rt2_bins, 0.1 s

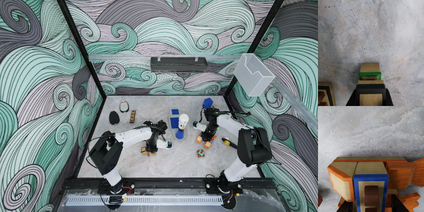R 288 -264 46, 2 0 -100, 77 -64 1, 48. L 196 103 58, 0 0 -100, -100 1 0, 31. Camera -138 68 869, 66 -1 -75, 0 -100 0

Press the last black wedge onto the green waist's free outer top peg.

0 128 128 128 128 128 128 132 128 128 128 128 128 128 255
